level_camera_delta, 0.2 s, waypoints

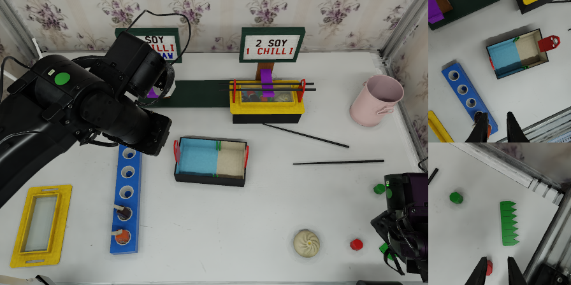R 374 607 132, 45 86 25, 51 -2 -86, 21. L -112 482 280, 19 94 29, 91 -6 -41, 20. Camera 717, 0 87 49, 100 0 0

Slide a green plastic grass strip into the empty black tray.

R519540472486494526501 L500503498499501501501
